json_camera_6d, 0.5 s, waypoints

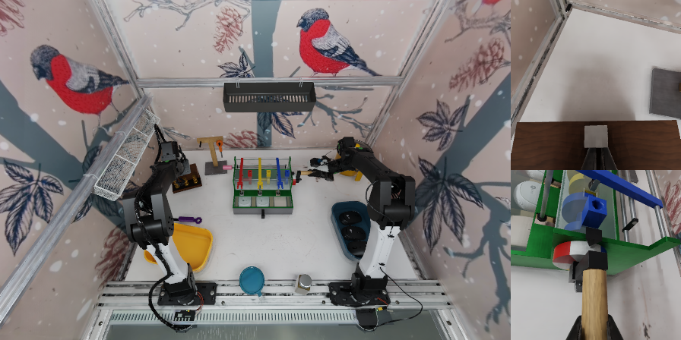R 250 14 926, -73 25 64, 0 -93 36, 18. L -348 -6 950, -20 1 98, 96 -22 20, 6. Camera 848, -1 -66 -75
{"right": {"position": [0.250, 0.014, 0.926], "rotation": [-0.684, -0.262, -0.680, -0.002, -0.932, 0.361], "gripper": 0.018}, "left": {"position": [-0.348, -0.006, 0.950], "rotation": [-0.218, -0.975, -0.039, 0.955, -0.222, 0.197], "gripper": 0.006}}

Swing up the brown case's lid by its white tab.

{"right": {"position": [0.250, 0.014, 0.926], "rotation": [-0.685, -0.263, -0.680, -0.002, -0.932, 0.362], "gripper": 0.004}, "left": {"position": [-0.351, -0.011, 0.955], "rotation": [-0.216, -0.976, 0.010, 0.960, -0.210, 0.187], "gripper": 0.006}}
